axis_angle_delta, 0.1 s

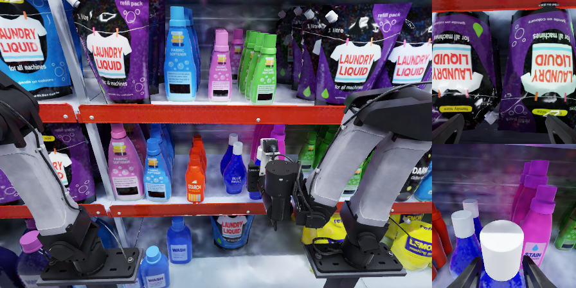R 205 -111 154, 100 1 -3, 1 -100 4, 49. L 110 588 225, 83 -1 -56, 2 100 0, 92. Camera -326 40 519, 87 -3 -49, -3 -100 1

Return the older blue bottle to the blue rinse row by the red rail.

right position: -0.9 1.7 2.1; rotation: 0.87 -0.29 0.40 3.9; gripper: 0.5
left position: 0.0 0.0 0.0
